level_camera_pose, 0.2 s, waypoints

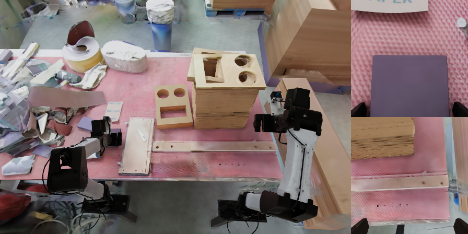R 372 669 396, 4 89 45, 100 -2 -5, 95. L -336 957 479, -1 85 53, 100 0 3, 93. Camera 954, 1 84 54, 100 -1 0
R593667349504589545600498495095 L416739370499585553600500503093

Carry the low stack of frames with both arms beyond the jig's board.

L416742369499586551600499503095
